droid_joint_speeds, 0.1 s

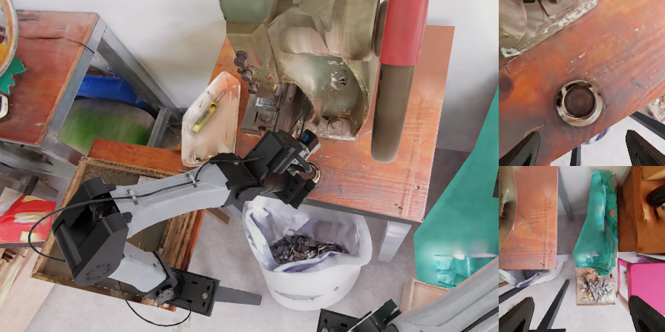R joints -41 90 110 -88 -17 -36, 276 -391 320, 46 -2 -89, -2 -100 1, 92. L joints -40 97 54 -21 -3 -7, 298 -14 58, 38 -24 -89, -53 -85 0, 83. Camera 43 -188 870, 29 32 -90, 25 -93 -25

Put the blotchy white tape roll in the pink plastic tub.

[0.00, 0.00, 0.00, 0.00, 0.00, 0.00, 0.00, -0.02, -0.01, -0.02, 0.02, -0.01, -0.01, 0.09]
